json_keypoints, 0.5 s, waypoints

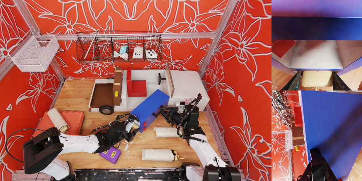R 310 -197 179, 66 70 -28, -20 -20 -96, 21. L 250 -39 102, 62 -62 -47, -71 -71 0, 53. Camera -127 -54 874, 65 1 -76, 0 -100 -1
{"right": {"points": [230.6, -280.1, 213.3, 313.9, -192.5, 199.3, 305.7, -200.8, 159.6]}, "left": {"points": [175.1, 36.0, 158.7, 223.8, -64.6, 101.8, 275.7, -12.9, 102.0]}}

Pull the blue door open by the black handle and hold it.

{"right": {"points": [230.5, -280.1, 213.3, 311.8, -194.6, 189.0, 307.8, -198.6, 169.9]}, "left": {"points": [155.7, 52.8, 140.1, 208.8, -51.8, 96.1, 259.9, -1.0, 96.1]}}
